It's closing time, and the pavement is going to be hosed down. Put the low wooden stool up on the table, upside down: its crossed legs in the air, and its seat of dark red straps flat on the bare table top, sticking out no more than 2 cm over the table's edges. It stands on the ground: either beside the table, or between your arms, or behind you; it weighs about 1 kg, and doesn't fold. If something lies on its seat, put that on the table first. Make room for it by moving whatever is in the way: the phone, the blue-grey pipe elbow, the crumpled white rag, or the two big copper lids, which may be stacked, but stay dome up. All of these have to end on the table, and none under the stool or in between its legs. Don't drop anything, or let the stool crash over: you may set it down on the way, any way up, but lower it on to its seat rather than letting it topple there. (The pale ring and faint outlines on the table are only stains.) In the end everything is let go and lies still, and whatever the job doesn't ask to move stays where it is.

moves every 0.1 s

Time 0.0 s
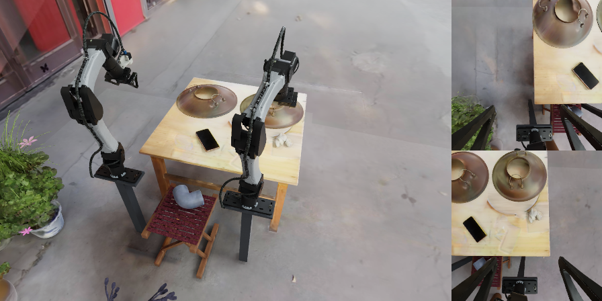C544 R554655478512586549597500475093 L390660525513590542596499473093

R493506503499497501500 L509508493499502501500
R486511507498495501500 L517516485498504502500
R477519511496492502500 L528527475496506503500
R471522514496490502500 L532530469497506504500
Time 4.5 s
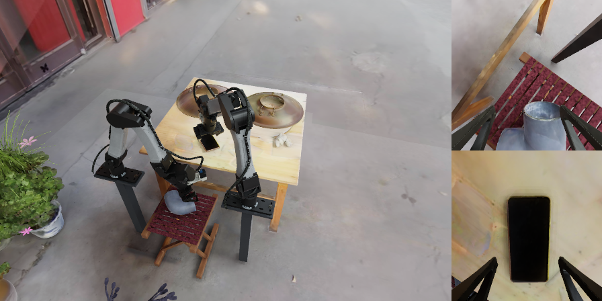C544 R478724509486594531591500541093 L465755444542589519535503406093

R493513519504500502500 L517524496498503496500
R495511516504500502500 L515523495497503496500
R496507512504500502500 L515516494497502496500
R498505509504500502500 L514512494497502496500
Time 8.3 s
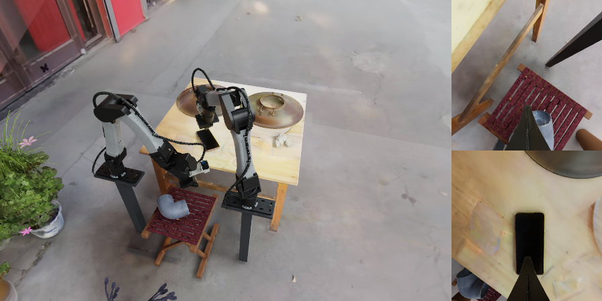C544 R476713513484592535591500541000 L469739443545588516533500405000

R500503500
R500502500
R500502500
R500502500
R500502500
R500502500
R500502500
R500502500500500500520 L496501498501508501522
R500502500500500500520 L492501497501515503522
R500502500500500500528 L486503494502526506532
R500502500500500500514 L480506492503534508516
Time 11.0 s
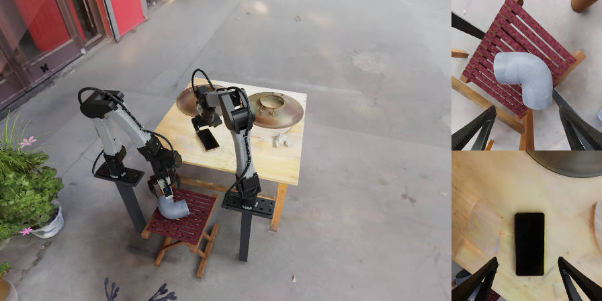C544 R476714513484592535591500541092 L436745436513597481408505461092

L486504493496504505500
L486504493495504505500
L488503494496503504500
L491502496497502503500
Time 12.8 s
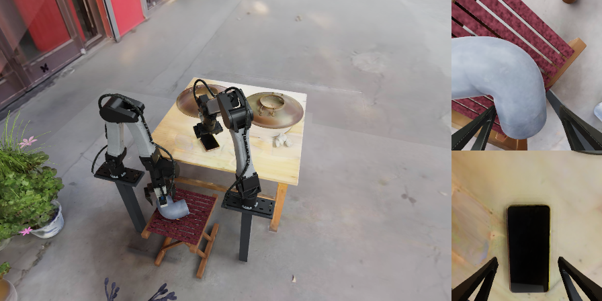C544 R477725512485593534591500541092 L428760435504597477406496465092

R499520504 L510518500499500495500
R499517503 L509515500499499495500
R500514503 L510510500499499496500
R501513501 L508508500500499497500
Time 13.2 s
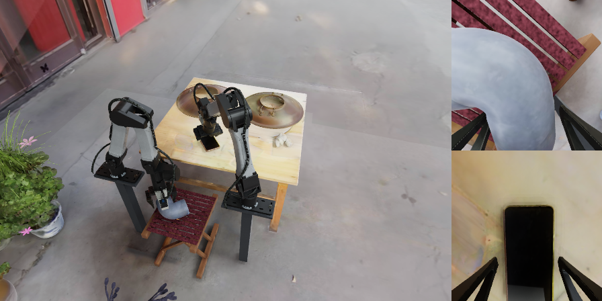C544 R477728513484592535591500541092 L428765435506597477406498465092

R501511500500499500460 L507505500500499497460
R501509499500499500460 L506503501500499498460
R501509498499499500460 L505502501500499498460
R501509498499499500460 L503502501500499499460
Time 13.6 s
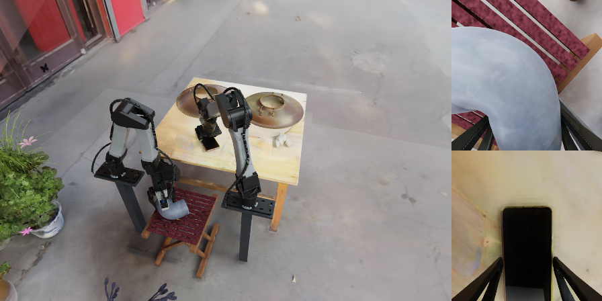C544 R477729513485592536591499540076 L429766435507597477406498465078

R501509498499499500460 L503502501500499499460
R501502497 L507491501
R501494497 L510480501
R501488497 L514466501
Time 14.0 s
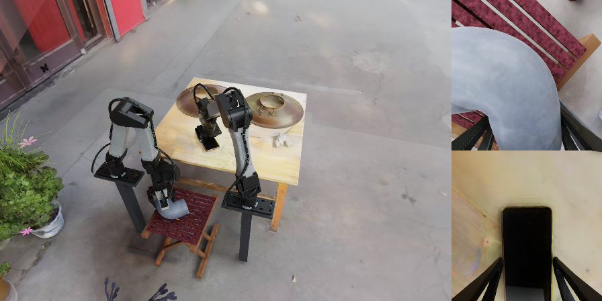C544 R477729513485592536591499541076 L429764435506597477406497465078

R501481497 L519455500
R501479498 L516462500
R500475499 L509467501
R499472501 L502473502501500503490
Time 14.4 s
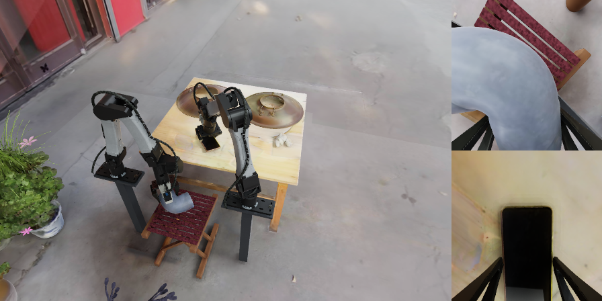C544 R478728512486594532591499541076 L435753435509597477407500464078

R498469502503500502490 L503473502
R497467505504500503490 L508473501
R496468507505500503490 L509478501
R495462510506500504490 L510474501
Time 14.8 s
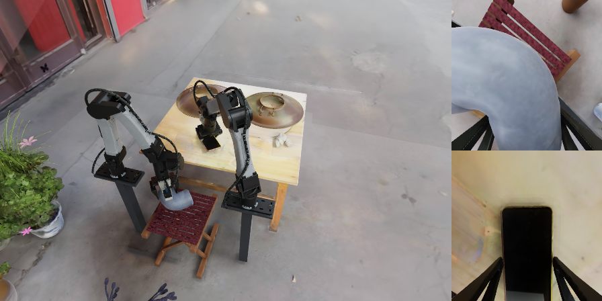C544 R479727510488595529591499541076 L435747435507597477407498464078

R495458510507500504490 L511469501
R495460510507500504490 L512472500
R495465509507500504490 L511479500500501497490
R496471508506500503490 L506488501
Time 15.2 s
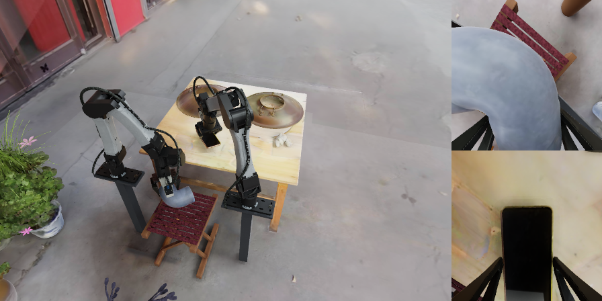C544 R478722511487595530591499541076 L437742435507597477407498464078

R496475508506500503490 L504491501
R496475509506500503490 L507491501
R495475510507500504490 L509491500500500496490
R495477509507500504490 L510491500499500496490
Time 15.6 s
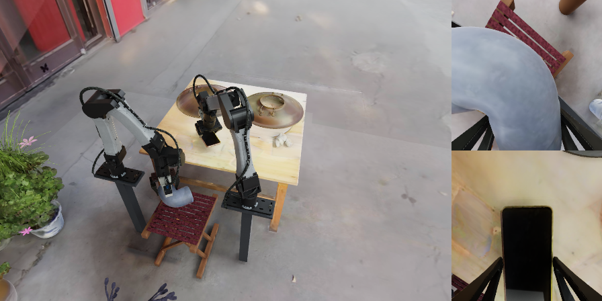C544 R478719511486594532591499541076 L436741435505597477406497465078

R497483507505500503490 L508493499499500496490
R498492505503500502490 L505496500
R498500503
R499503501
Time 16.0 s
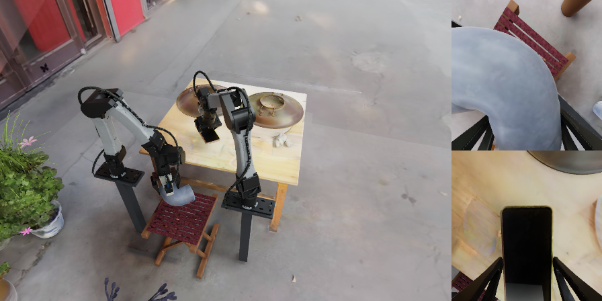C544 R477715513484592535591500541076 L438740435508597477406499465078

R499504500
R500504500
R500504499
R500504499
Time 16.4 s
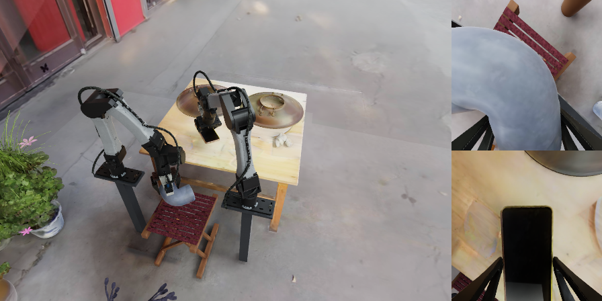C544 R477715513484592536591500541076 L438740435508597477406499465078

R501504498
R501504498
R501504498
R501504498
R501504498
R501504498
R501504498
R501504498
R500503499
R500502500
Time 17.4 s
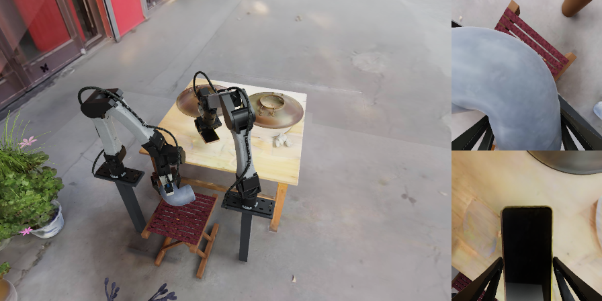C544 R477716513484592535591500541076 L438740435508597477406500465078

hold
hold
R513502493498500500490 L509494504500495501490
R526503485497501500460 L519487508500491501490
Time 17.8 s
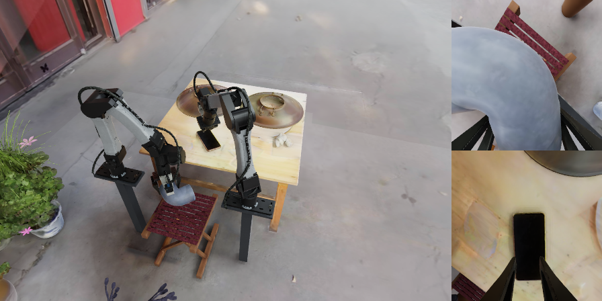C544 R478716513484592536591501540030 L439739436509597477407500463078

R545503474495501500463 L533478513500485500490
R555495468496501501477 L542473516500480501490
R500500500500500500500 L500500500500500500490
R500500500500500500500 L500500500500500500490
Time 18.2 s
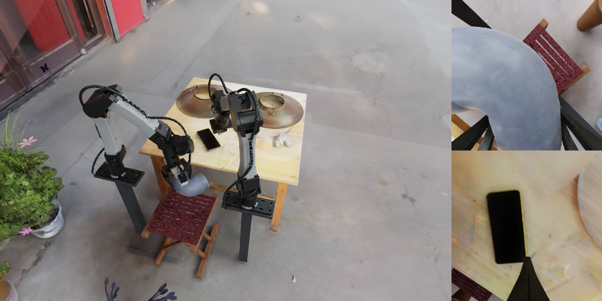C544 R493717508485593534594502535000 L452731439519595477412506452078

R489505502 L488507499501502503490
R504504493 L502497500
R507502494 L507496498
R505501494 L505497498
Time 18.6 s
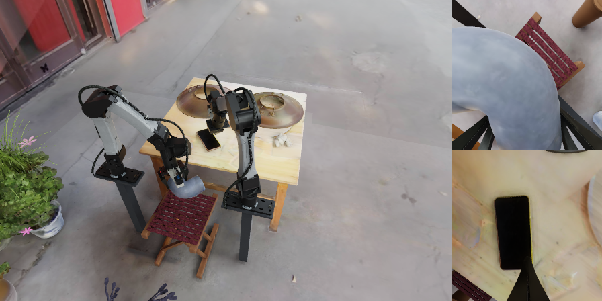C544 R488718509484593534592503538000 L448733439515596477411502454078

R504501494 L503498498
R504500494 L503498499
R504499495 L503499499
R503499496
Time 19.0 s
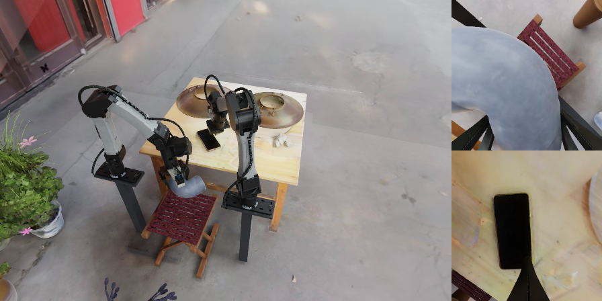C544 R489719509484593533592503538000 L449733439516596477411503454078

R502498496
R501498498 L499502500
L499502500
L499502501
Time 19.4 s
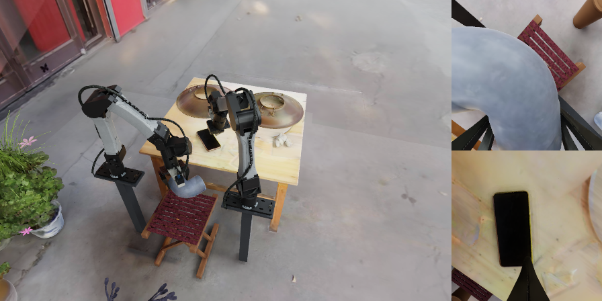C544 R489718508484593532592503538000 L449732438516596477411503454078

L499502501
hold
hold
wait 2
R498500501499500499523
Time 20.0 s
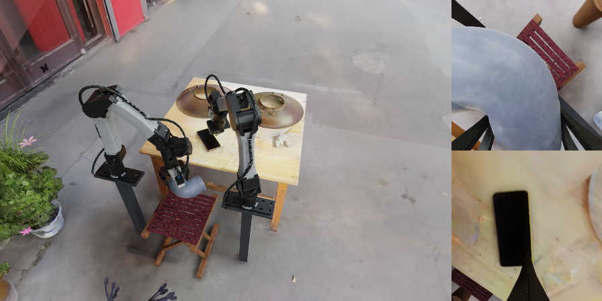C544 R489718508484593532593503538003 L449733438515596477411503454078

R496501502498500499523
R493502504497499498533
R490502506496499498517
R488506506494498497525
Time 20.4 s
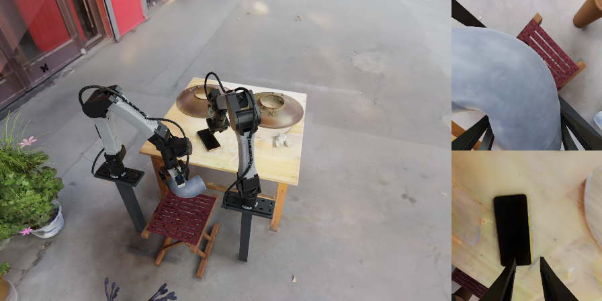C544 R489717509485594532593502537038 L449733439515596477411503454078

R487511503492498496516
R487513501491497496524
R487513500491498496516
R487512500492498496525
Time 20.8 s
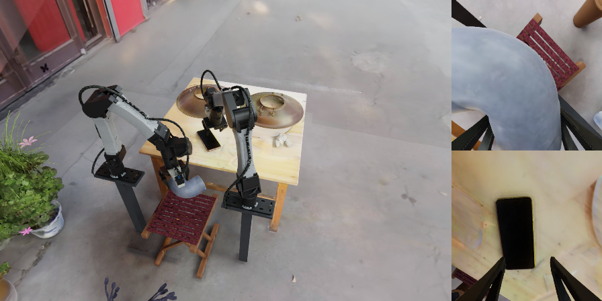C544 R486718511488596526592502538072 L449733439515596477411503454078

R487511500492498496517
R488512500491498495517
R488513500491498495508
R490517499492498496505
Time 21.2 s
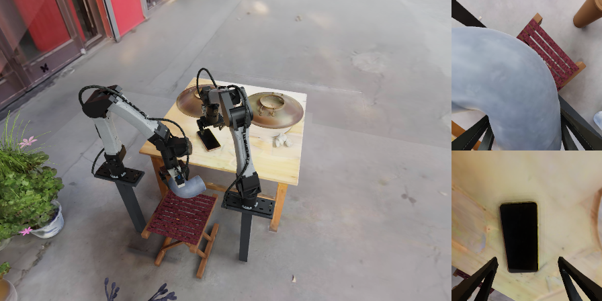C544 R482718513490597521592501539092 L449733439515596477411503454078

R492521496493498496500
R494524495494498497500
R495524497495498498500
R495519498497498498500
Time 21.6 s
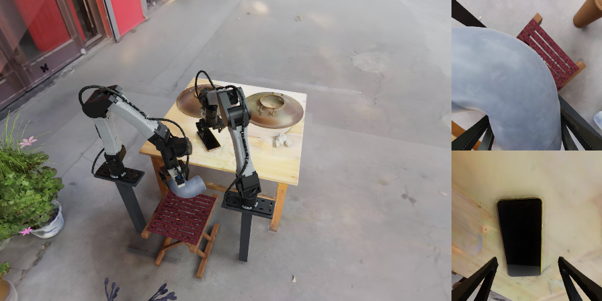C544 R482722512492598517592501539092 L449733439515596477411503454078

R495515498497498499500
R495513498498498499500
R495513498497498499500
R495513497497498499500
R495513497497498499500
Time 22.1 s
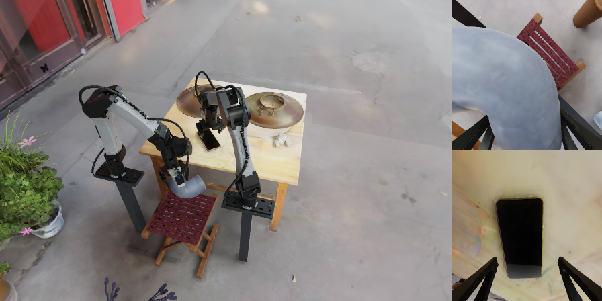C544 R481724512492598516592500540092 L449733439515596477411503454078

R496510498
R497506499
R498501501
R498499501
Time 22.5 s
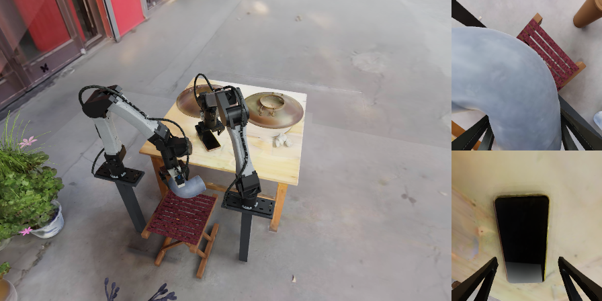C544 R481726512493599515592500540092 L449733439515596477411503454078

hold
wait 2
R498501503
R495502504501499500500
R496502503
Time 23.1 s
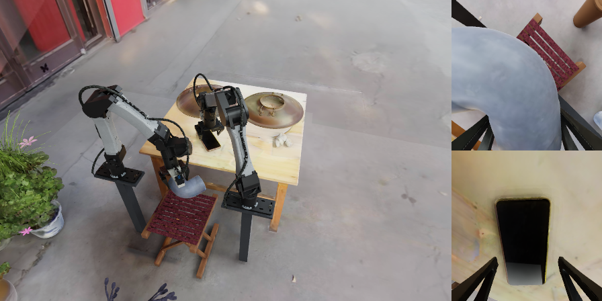C544 R480726512493599515591500541092 L449733439515596477411503454078

R495503503502498500500
R495503504
R496503504
R497505503
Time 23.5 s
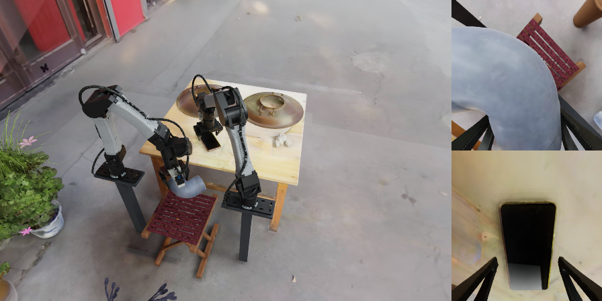C544 R478727513492598516591500542092 L449733439515596477411503454078

R499506502
R500504502
R500506501
R501508500
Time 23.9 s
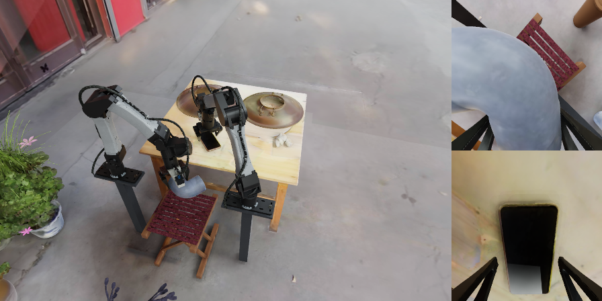C544 R478728514492598517591501542092 L449733439515596477411503454078

R501510499
R502511498
R503511496
R503511495
